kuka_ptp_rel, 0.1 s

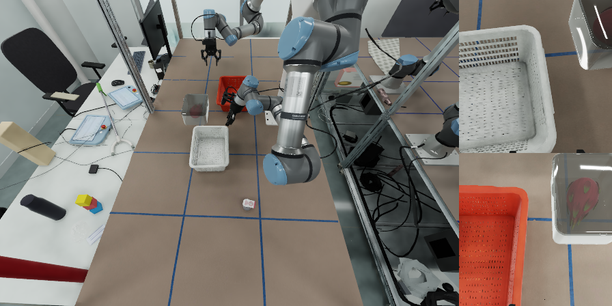R joints 54 -62 103 -79 136 -30, 523 -215 252, 1 34 -94, 100 -2 0, 70. L joints -23 -100 -124 -98 -83 -69, 391 257 158, 41 -2 -91, -10 -100 -2, 60. Camera 337 1120 1022, 3 -58 -81, -100 -3 -2

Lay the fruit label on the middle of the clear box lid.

R: PTP_REL {A1 0.04, A2 0.14, A3 -0.39, A4 0.33, A5 0.10, A6 0.01}
R: GRIP(69.6)
L: PTP_REL {A1 -0.12, A2 0.80, A3 -0.31, A4 -0.29, A5 -0.33, A6 0.40}
L: GRIP(59.8)
